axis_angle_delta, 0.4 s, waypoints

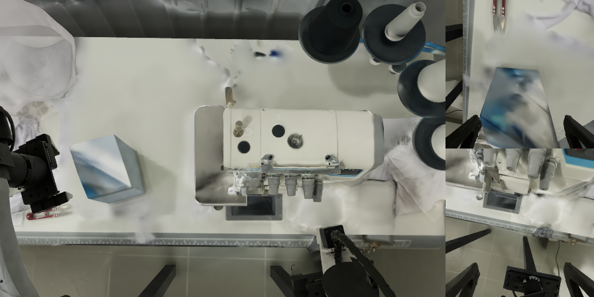R 181 -154 249, 38 10 -92, 20 -98 -2, 92. L 339 343 169, 2 -15 -99, 93 36 -3, 90. Camera 286 29 925, 15 -1 -99, 1 -100 2

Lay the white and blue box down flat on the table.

right position: -0.7 -0.7 -0.6; rotation: -0.55 0.79 0.26 2.3; gripper: 9.3
left position: 0.1 0.0 -0.3; rotation: -0.60 0.80 -0.04 0.3
